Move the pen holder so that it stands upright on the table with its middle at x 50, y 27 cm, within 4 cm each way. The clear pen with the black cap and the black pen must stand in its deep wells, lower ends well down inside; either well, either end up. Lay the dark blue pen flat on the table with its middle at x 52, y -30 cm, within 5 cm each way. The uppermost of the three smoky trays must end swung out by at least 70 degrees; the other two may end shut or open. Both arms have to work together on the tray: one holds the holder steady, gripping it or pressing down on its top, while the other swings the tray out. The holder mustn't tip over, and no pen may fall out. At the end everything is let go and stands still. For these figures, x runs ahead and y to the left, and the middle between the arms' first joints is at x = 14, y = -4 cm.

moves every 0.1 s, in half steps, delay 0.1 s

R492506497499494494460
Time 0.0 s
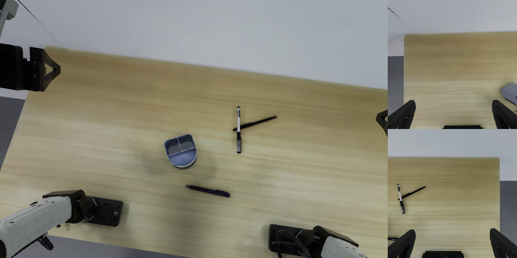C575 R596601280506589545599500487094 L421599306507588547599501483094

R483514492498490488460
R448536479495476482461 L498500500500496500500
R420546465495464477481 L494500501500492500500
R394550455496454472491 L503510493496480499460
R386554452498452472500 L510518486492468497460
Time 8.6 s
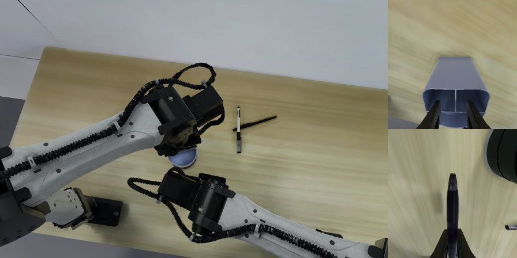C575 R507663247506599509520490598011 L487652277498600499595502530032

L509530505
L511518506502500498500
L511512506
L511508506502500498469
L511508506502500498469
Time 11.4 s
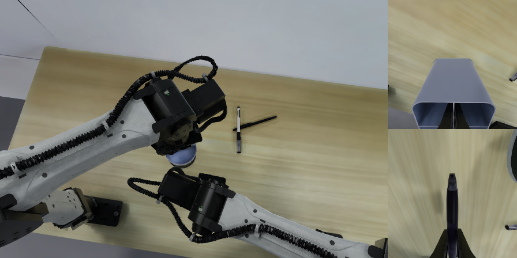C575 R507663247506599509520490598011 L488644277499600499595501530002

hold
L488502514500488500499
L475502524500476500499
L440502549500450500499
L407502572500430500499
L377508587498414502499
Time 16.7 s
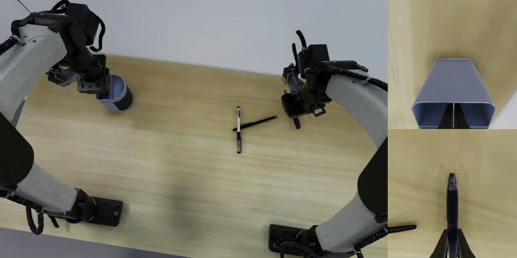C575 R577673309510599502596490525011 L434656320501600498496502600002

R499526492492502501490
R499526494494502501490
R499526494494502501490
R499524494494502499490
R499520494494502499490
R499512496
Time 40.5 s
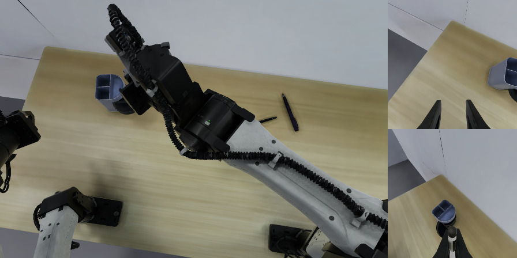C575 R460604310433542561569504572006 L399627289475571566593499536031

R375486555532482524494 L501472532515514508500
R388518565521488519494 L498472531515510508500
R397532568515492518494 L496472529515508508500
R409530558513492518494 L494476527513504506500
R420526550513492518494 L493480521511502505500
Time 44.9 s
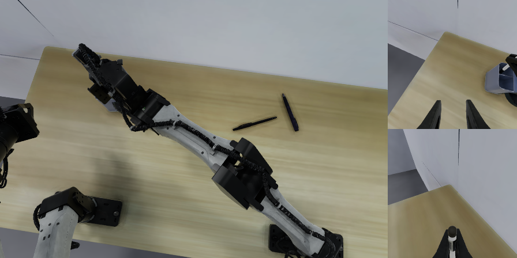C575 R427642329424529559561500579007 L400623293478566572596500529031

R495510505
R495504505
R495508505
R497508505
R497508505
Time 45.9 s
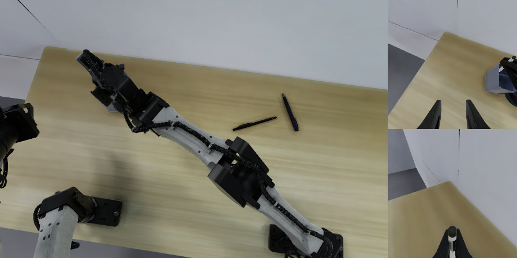C575 R426646330424529559561500579007 L400623293478566572596500529031

R498486500
R500486500
R500488502
R500488500500500500522
R500488500500500500522
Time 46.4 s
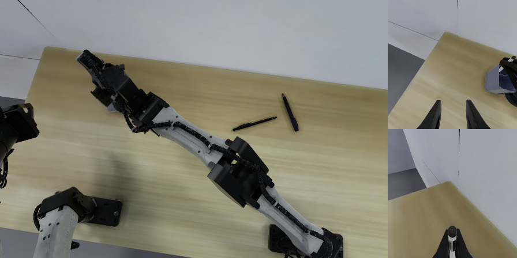C575 R426646330424528559561500579011 L400623293478566572596500529031

R502474498500500502517
R507462495
R524442482501502504500
R540418472501504508500
R577412459492514511500
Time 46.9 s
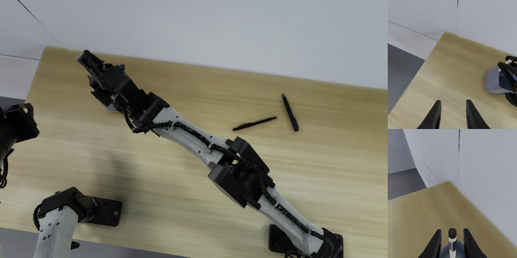C575 R427647329425530559561500579028 L400623293478566572596500529031

R601392457486524518500
R638412460467544521508
R661444467449562524508
R681486468434576520500
R695522466423582513500
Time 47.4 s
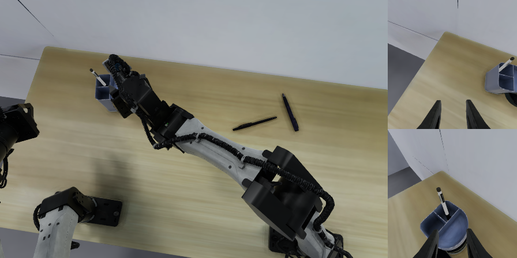C575 R450640318436541565576520562035 L400623293478566572596500529031

R709542464416586508500
R718550458414586504500
R719544452414586504500
R716542440414584504500
R713540435413582502500
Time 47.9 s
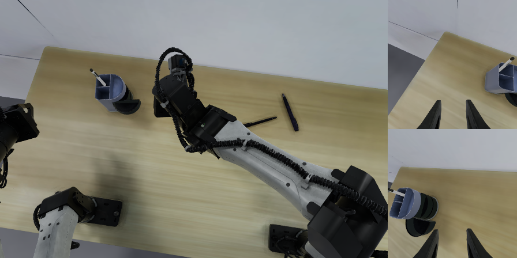C575 R482645315461566564590542512035 L400623293478566572596500529031

R707542423411580503500
R700544416408576505500
R695540409406574506500
R688532406406572508500
R680518405408572509500
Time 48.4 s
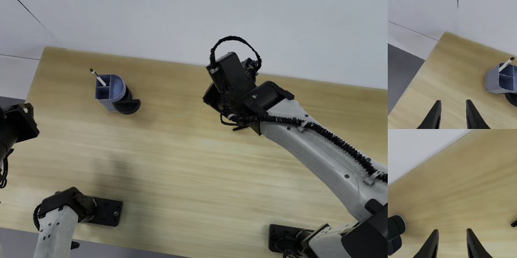C575 R518651311483590540578537450035 L400623293478566572596500529031

R670504417417570510500
R663504426419570512500
R643524439429560510500
R622548446434552507500
R577562444448534505500
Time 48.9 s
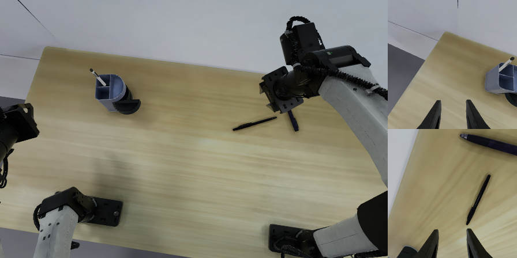C575 R553652311486598514543519412035 L400623293478566572596500529031

R539556448462520503500
R514534445470510502500
R504524443472506502500
R502522443474506502500
R500522443474506500500
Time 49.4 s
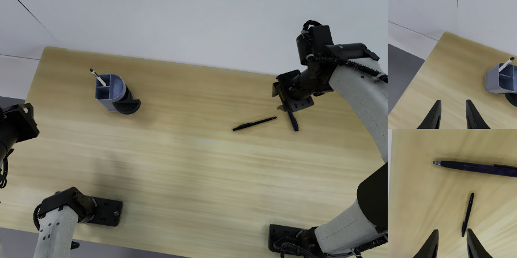C575 R561658310485599507534511407035 L400623293478566572596500529031

R500520443474504500500
R500520443474504500500
R502520443474504500500
R502520443474504500500
R501514449478504499500
R501506464484502500500
R501500476490502499500
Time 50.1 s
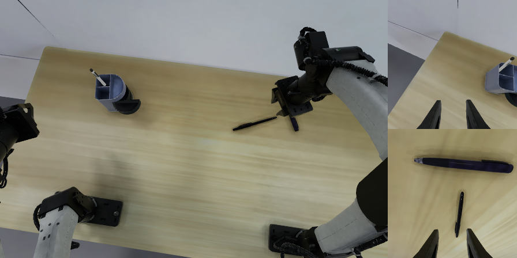C575 R561661306485599499532504405035 L400623293478566572596500529031

R500498488
R501498494
hold
hold
hold
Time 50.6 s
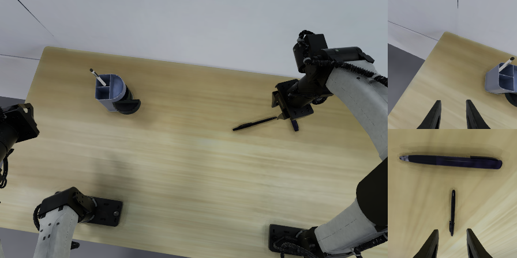C575 R561661303486599495531500405035 L400623293478566572596500529031

hold
R500508512506500501500
R497518523510502501500
R496544527512504502500
R493564533514506502500
R494578525512506502500
R493580521510506501500
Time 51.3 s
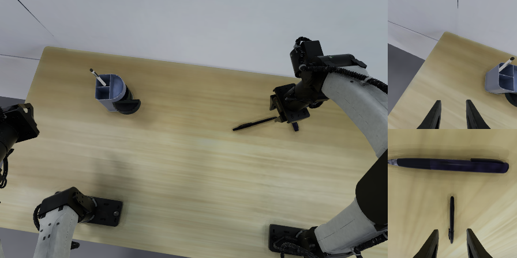C575 R561669302485599495529499404035 L400623293478566572596500529031

R495562519508504501500
R495544519508502501500
R495526519508500501500
R494518515506500501500
R494520515506498501500
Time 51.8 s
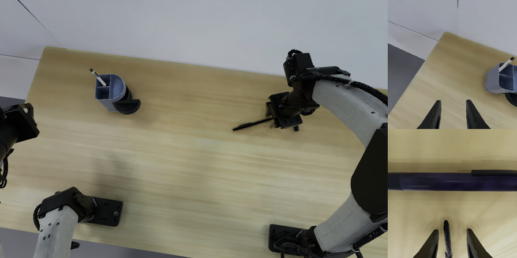C575 R561677301486599494527498404035 L400623293478566572596500529031

R494518515506498501500
R494518515506498501500
R494518515506498501500
R494518513506498501500
R494518513
R494514513506498501465
R494510513506498501465
R495510509504498499486
R497510508504498499494
R497510505502498500494
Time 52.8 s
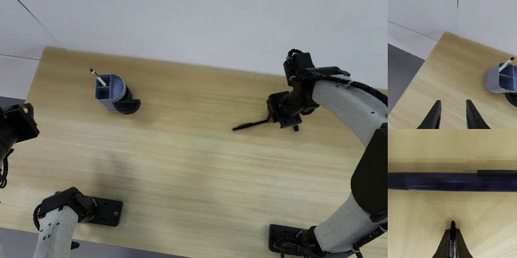C575 R561677302485599495527499404007 L400623293478566572596500529031

R498510500500498500494
R499498492496498499494
R502484484492498499494
R503450481492498499494
R506416483492498499494
R505396507502498500494
R504386526512498500494
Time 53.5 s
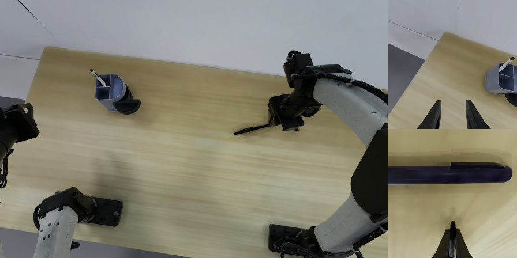C575 R561674298486598487527491404007 L400623293478566572596500529031

R500404530518498501494
R500426528520498501494
R501448522516498502494
R501456520514498500494
R501458520514498500494
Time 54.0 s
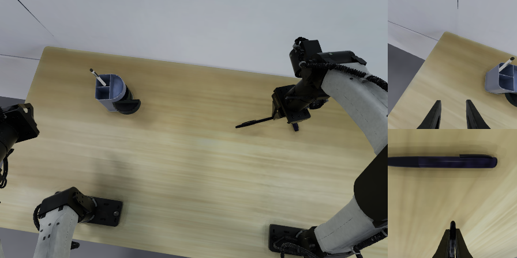C575 R561665300485598490527494404007 L400623293478566572596500529031

R501458520514498500494
R501460520514498500494
R501460520516498500494
R501462518514498500494
R502472514510498501494
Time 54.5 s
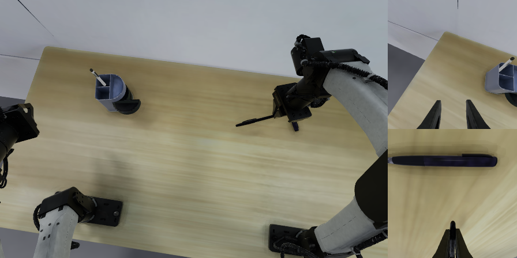C575 R561662302485599493527497404007 L400623293478566572596500529031

R501486510506498501494
hold
R502506498
R502506498
R502506498
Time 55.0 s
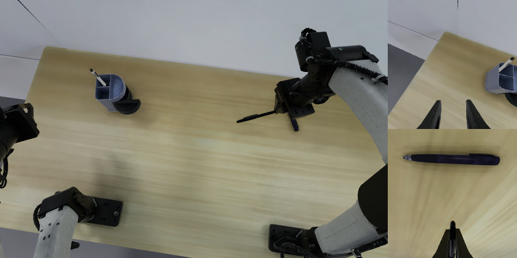C575 R561659303485599497528501404007 L400623293478566572596500529031

R502506498
R502506498
R502506498
R502506498
R502506498
R502506498
R500504498
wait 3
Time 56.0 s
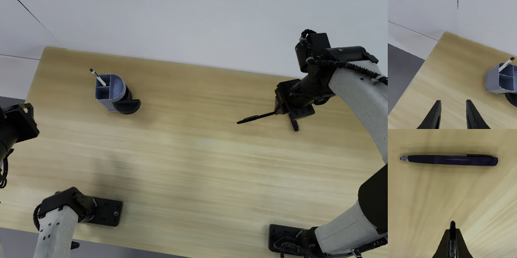C575 R561660303485599496528500404007 L400623293478566572596500529031

hold
R488492514514490496494
R475484526525482492494
R436456532547462489494
R400428537566446484494
R365402534580432480494
R354388535588428479494
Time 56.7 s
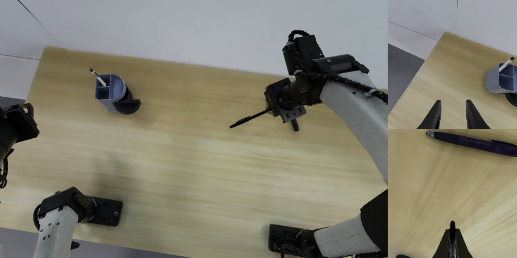C575 R547653303487598515550520416007 L400623293478566572596500529031

R351388534590428479493
R352390536590428481493
R349388534590428481493
R345380533592426483494
R340372527595424484493
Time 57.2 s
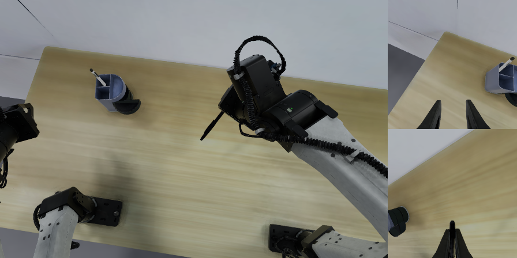C575 R519637303479585548583541463007 L400623293478566572596500529031

R335366522597424488493
R333362516598424490493
R330358511598422492493
R329360507598422492493
R323362504596420494494
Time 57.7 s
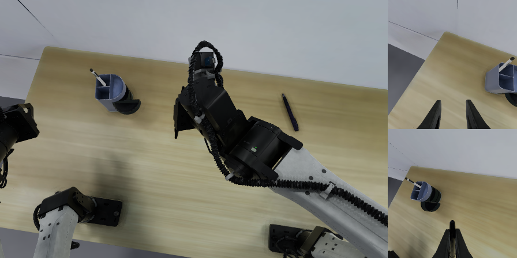C575 R489620301454560565589535531007 L400623293478566572596500529031

R317368504591422497493
R312374499587422500493
R324396509572436508494
R335414520561450513494
R352450542541470518493
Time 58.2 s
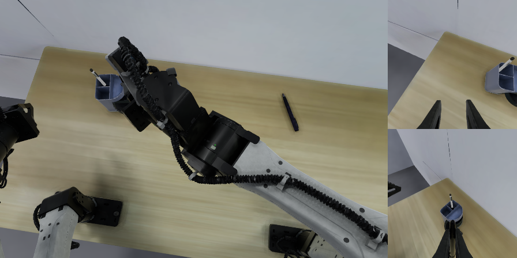C575 R460605302429537560566505575007 L400623293478566572596500529031

R364480554527484520494
R377500554519490521494
R386510551517492522493
R404514538515492520494
R417512530515494520493
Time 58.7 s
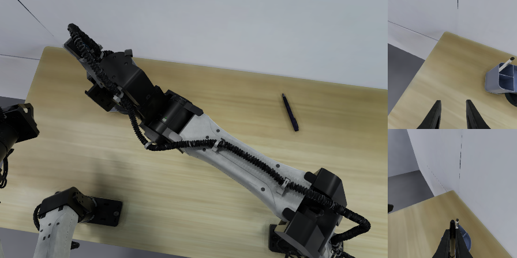C575 R440610314424529558561500580007 L400623293478566572596500529031

R434506518513494518493
R441498513513494518493
R452486505512494516493
R458478500512494516493
R463472497512494516493
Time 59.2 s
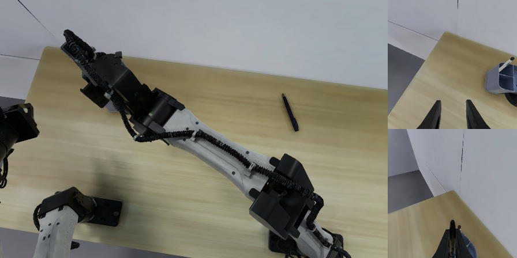C575 R434618318424529558560500580007 L400623293478566572596500529031

R465470497512494516494
R465472495511494517494
R465472495511494517494
R465472495511494517494
R469476494510494515494
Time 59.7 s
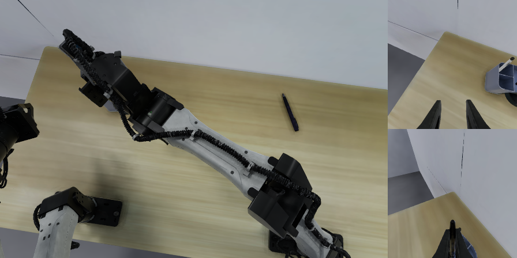C575 R433617318423527558560500580007 L400623293478566572596500529031

R479482493508496511494
R488484498505498507493
R496484503505500505493
R501490504
R503498504
